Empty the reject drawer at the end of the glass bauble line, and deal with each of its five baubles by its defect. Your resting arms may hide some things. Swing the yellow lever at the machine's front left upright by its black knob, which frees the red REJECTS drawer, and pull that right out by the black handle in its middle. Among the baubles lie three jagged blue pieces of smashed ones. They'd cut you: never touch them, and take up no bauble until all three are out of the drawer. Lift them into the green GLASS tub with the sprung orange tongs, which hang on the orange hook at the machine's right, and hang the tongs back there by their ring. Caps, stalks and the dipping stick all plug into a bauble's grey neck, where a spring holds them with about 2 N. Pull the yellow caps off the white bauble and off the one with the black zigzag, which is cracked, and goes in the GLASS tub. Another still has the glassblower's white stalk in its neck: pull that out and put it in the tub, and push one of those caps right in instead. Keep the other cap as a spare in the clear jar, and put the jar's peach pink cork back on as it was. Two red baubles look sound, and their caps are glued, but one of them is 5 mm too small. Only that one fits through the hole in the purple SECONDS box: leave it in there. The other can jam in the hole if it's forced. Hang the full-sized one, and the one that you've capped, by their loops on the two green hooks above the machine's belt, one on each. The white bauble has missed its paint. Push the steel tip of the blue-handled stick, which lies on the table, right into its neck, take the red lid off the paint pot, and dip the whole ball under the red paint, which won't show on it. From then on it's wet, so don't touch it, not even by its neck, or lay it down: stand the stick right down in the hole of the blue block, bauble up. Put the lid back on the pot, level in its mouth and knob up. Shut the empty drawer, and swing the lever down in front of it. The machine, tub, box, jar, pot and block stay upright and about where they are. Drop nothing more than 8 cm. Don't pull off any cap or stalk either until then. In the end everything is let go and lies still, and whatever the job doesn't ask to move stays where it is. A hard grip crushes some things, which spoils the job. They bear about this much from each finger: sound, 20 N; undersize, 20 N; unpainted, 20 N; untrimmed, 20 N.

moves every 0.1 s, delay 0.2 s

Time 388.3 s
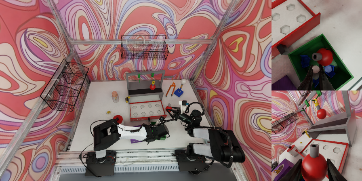C550 R560687357425508565559552562049 L541708326536578551582499443013

L500499500499500500506
hold
hold
hold
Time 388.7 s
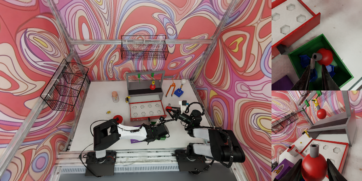C550 R560687357425508565559552562049 L541708326536578551582499443025

hold
hold
L501487499
L501474499
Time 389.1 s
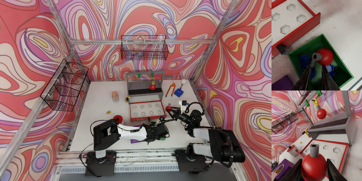C550 R560687357425508565559552562049 L541708326536578551582500443025

L496455503498497498500
L490440506497492496500
L476445511494485496500
L464460516492479497500
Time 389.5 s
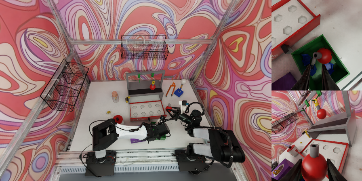C550 R560687357425508565559552562049 L540702326535579550582500443025

L466483512492483500500
L464491511491482501500
L464488511490480499500
L461482515490476496500
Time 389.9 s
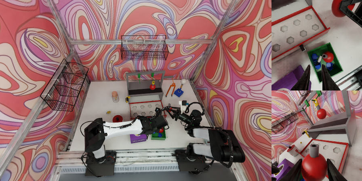C550 R560687357425508565559552562049 L532690331528581551591494460025

L459477517490474494500
L459480516490474494500
L459484515490474495500
L459489514489474495500
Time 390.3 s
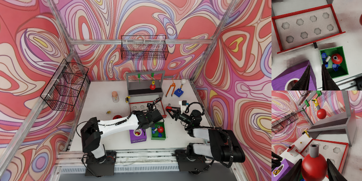C550 R560687357425508565559552562049 L520686337518585549598488484025

L459491513489474495500
L459492513490473495500
L461493512491474495500
L462494512491474494500
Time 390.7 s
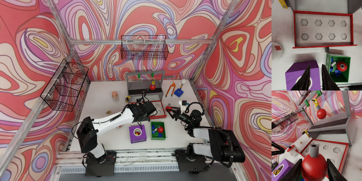C550 R560687357425508565559552562049 L507685343509590543598484513025

L462495512491474494500
L462494512492474494500
L463493511492474494500
L464493511492474494504
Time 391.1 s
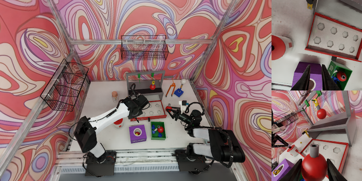C550 R560687357425508565559552562049 L495685349502593537589482541025

L464494511492474494500
L464495511492474494506
L464498510492474495500
L465501510491474495505
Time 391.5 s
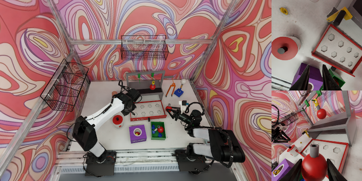C550 R560687357425508565559552562049 L483683354498595531573481565029

L466504510490474496500
L467510510490474496500
L467513509490475496500
L467518509490475495500
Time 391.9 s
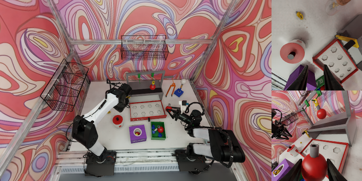C550 R560687357425508565559552562049 L471684360496597524551482584033

L467520510491474495500
L469525511491474495500
L471528511492475495500
L481523508494482496500
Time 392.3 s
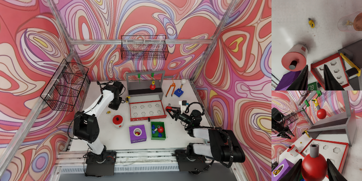C550 R560687357425508565559552562049 L459690364495599514526488596033

L481525508495482496500
L480528507494482496500
L480528505494483496500
L480529504493484497500
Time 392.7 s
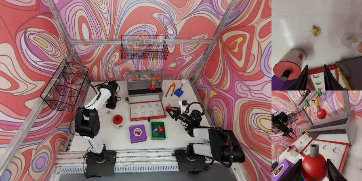C550 R560687357425508565559552562049 L453695367496599510508490599033

L485526503494486497500
L486523503495487497500
L487521501495488497500
L489517500495490498500
